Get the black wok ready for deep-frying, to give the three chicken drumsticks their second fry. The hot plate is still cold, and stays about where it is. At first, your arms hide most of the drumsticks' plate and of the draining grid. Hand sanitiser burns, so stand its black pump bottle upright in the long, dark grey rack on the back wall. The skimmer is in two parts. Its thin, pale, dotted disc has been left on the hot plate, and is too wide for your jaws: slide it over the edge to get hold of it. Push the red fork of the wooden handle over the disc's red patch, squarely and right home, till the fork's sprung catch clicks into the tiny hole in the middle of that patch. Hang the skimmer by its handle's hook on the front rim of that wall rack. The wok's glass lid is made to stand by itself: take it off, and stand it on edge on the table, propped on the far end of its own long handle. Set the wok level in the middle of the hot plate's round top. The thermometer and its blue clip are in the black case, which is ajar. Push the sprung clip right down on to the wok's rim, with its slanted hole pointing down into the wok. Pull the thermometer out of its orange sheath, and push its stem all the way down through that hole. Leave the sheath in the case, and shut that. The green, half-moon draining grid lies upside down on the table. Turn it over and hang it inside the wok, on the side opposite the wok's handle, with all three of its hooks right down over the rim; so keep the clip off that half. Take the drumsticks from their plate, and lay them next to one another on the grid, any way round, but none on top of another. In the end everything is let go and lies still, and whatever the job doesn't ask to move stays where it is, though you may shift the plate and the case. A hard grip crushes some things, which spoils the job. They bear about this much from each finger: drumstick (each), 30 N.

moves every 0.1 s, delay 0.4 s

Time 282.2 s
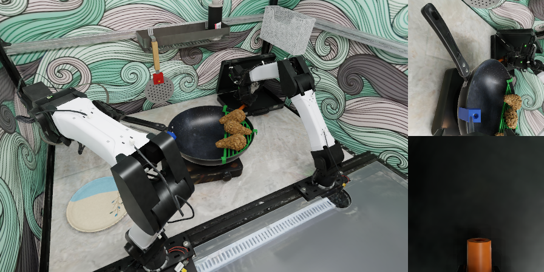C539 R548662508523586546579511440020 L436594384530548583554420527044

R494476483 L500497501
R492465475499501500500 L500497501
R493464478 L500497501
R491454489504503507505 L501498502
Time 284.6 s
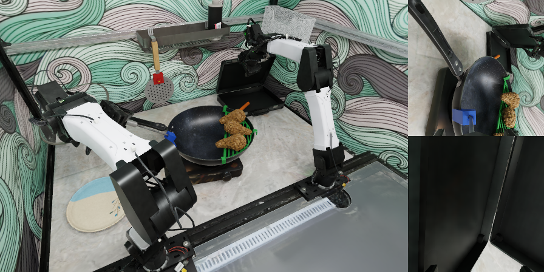C539 R541614516485575564546563438062 L441595387533546583554419523044

R501454506514502514507
R503451506515502515500
R504448507516503515500
R503450507515502512500
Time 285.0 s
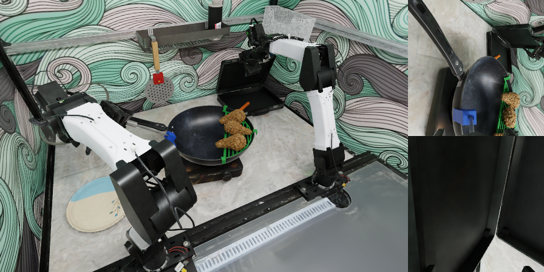C539 R541613516479574564540566437066 L441595387533546582554419523044

R500455507513502510500
R499465504510501507500
R499474501507500506500
R499476500506500505500
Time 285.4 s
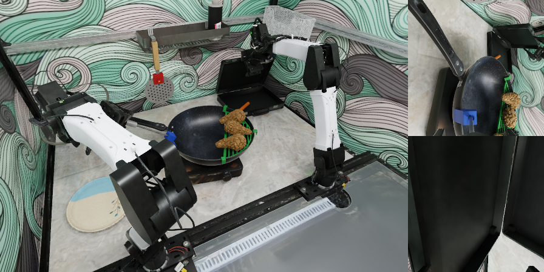C539 R543610516475570567533571438071 L441595387533546582554419523044

R499477499506500505500
R500479499505500504500
R501485499504500502500
R501494500
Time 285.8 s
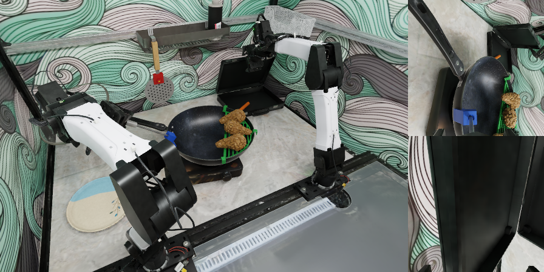C539 R543605517473565571530576442071 L441595387533546582554419524043

R500502500
R500507500
R500506500
R500505500
